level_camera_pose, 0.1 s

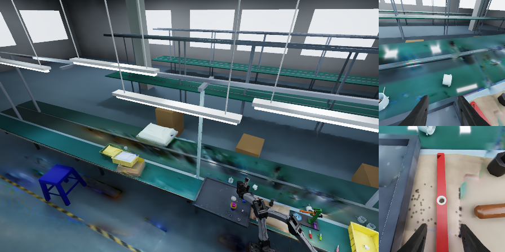R 714 1709 1073, 28 70 66, 93 -1 -38, 49. L 623 1550 1256, 68 23 69, 72 -5 -69, 42. Camera 1754, 0 54 84, 100 0 0
R679927518528570566593499462049 L656887564568523569572495431042

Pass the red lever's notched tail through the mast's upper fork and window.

R678932521527570566593498464050
